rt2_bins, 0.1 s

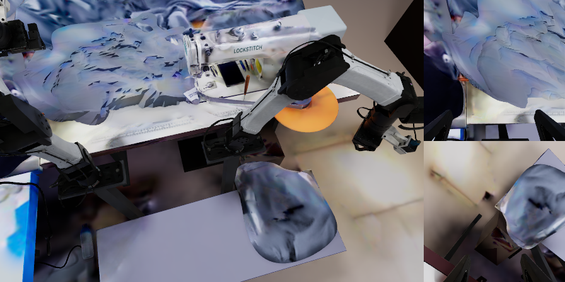R -123 -626 411, 0 -16 -99, -63 76 -12, 58. L 277 286 643, 49 -1 -87, -1 -100 0, 95. Camera -378 -63 1145, 45 -12 -88, -25 -97 0

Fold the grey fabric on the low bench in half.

0 119 129 107 132 125 113 113 128 128 128 128 128 128 0
